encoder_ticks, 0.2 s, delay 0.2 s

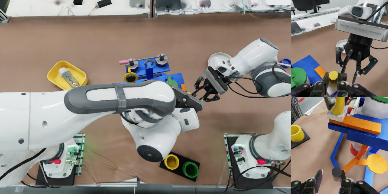R joints 105 -76 -84 -158 -51 131 -48, 238 -206 206, -30 56 -77, 88 48 1, 36. L joints -88 6 9 -121 76 146 -106, 206 -135 312, 68 -47 -57, -58 -82 0, 16. Camera -14 30 934, 33 2 -94, 0 -100 -2
3247,1185,1097,246,1472,3535,1497,36,1052,2114,2152,677,2917,3712,840,16

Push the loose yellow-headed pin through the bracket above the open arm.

3263,1178,1093,267,1483,3524,1484,36,1052,2117,2154,673,2925,3716,830,36
